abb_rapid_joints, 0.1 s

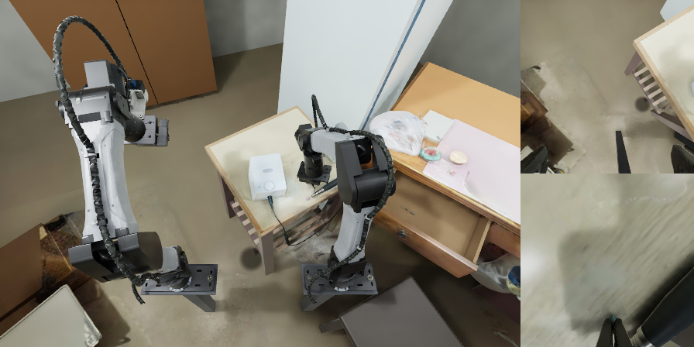R joints 13 109 68 -54 11 33, 307 -194 14, -4 -20 -98, -33 -92 21, 4. L joints 14 76 98 -83 5 12, 274 283 308, 48 3 -88, 2 -100 -3, 93. Camera -171 6 835, 54 -1 -84, 0 -100 1
T_ROB_R: MoveAbsJ [12.7,108.8,67.7,-54.0,11.1,32.7], vmax, fine, tool0;
T_ROB_R: g_MoveTo 4.2;
T_ROB_L: MoveAbsJ [13.8,76.4,98.3,-83.3,5.0,12.1], vmax, fine, tool0;
T_ROB_L: g_MoveTo 93.0;

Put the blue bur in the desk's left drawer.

T_ROB_R: MoveAbsJ [13.7,110.5,71.2,-55.5,11.4,34.0], vmax, fine, tool0;
T_ROB_R: g_MoveTo 0.2;
T_ROB_L: g_MoveTo 93.2;
